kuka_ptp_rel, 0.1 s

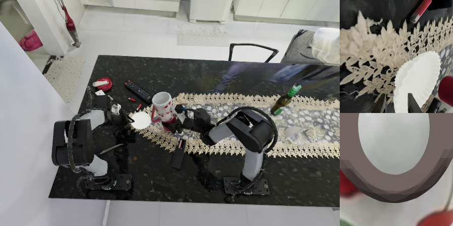R joints 43 110 37 60 -24 -3, 292 54 95, 37 91 -20, 92 -39 -5, 77. L joints 6 86 39 -24 35 -26, 288 246 39, 33 -54 -78, 33 -70 63, 27. Camera -176 44 892, 53 0 -85, 3 -100 2

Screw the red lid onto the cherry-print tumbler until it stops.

R: PTP_REL {A1 -1.30, A2 -0.44, A3 1.54, A4 -3.46, A5 -1.78, A6 -3.19}
R: GRIP(36.0)
L: PTP_REL {A1 2.03, A2 -1.77, A3 1.49, A4 -3.65, A5 0.22, A6 3.24}
L: GRIP(27.0)
